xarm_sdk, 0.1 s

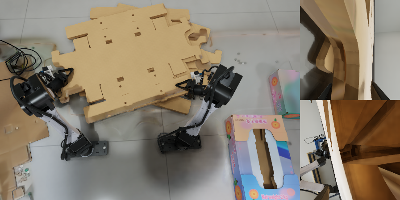R 283 -253 44, 33 86 -38, -19 -33 -92, 55. L 404 319 43, 78 -55 -28, 15 -28 95, 50. Camera -146 -32 1007, 36 -6 -93, -7 -100 4
right.set_servo_cartesian([283.4, -252.6, 44.0, -112.5, 3.2, -22.4])
right.set_gripper_position(508)
left.set_servo_cartesian([404.3, 318.8, 43.4, 106.7, -7.9, 52.6])
left.set_gripper_position(467)

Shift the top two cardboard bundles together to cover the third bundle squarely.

right.set_servo_cartesian([284.3, -252.7, 51.4, -113.2, 1.4, -22.2])
right.set_gripper_position(364)
left.set_servo_cartesian([405.2, 320.2, 47.7, 106.7, -8.5, 53.2])
left.set_gripper_position(317)
